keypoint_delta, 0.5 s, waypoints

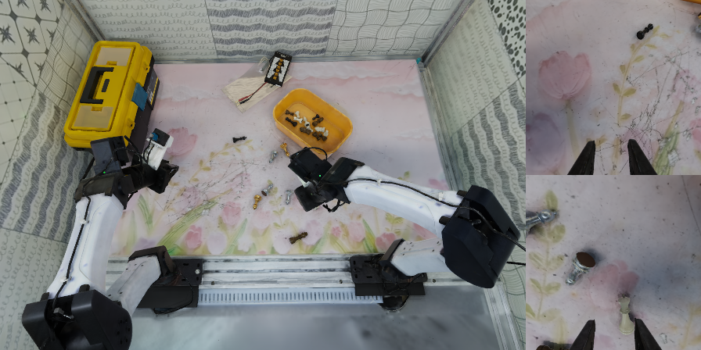R 119 780 235, -11 98 15, 87 3 49, 32. L -265 707 299, 32 77 55, 87 -1 -49, 27. Camera 838, -1 93 36, 100 2 0

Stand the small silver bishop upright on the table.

R440494544496500479517506414 L500500500504500498496500502
